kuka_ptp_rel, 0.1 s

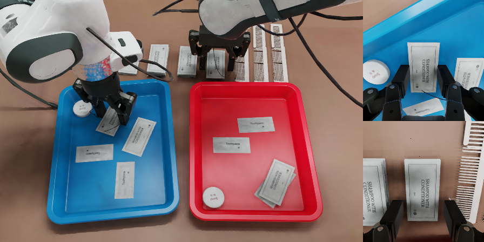R joints 32 47 6 -84 -7 130 46, 564 -89 22, 0 -1 -100, -8 -100 1, 57. L joints -16 28 -24 -125 20 149 -35, 422 162 16, 1 0 -100, -34 -94 0, 45. Camera -3 -5 702, 51 1 -86, 0 -100 -1

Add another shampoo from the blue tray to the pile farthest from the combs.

R: PTP_REL {A1 0.00, A2 -1.53, A3 0.06, A4 -1.25, A5 0.11, A6 -0.30, A7 0.25}
R: GRIP(57.2)
L: PTP_REL {A1 0.64, A2 -0.82, A3 -0.74, A4 0.61, A5 -0.83, A6 -1.45, A7 0.48}
L: GRIP(37.1)
